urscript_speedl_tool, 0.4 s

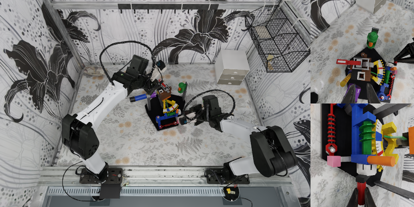R 167 822 434, -57 67 48, -19 -67 71, 11. L 7 653 502, 57 70 42, 59 1 -81, 16. Camera 903, -1 86 52, 100 1 0

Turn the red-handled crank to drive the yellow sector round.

speedl(in_tool([-0.013, -0.011, 0.023, 0.02, -0.01, 0.02]), a=5) # right
rq_move(255) # right
speedl(in_tool([0.000, 0.000, 0.000, 0.00, 0.00, 0.00]), a=5) # left
rq_move(210) # left
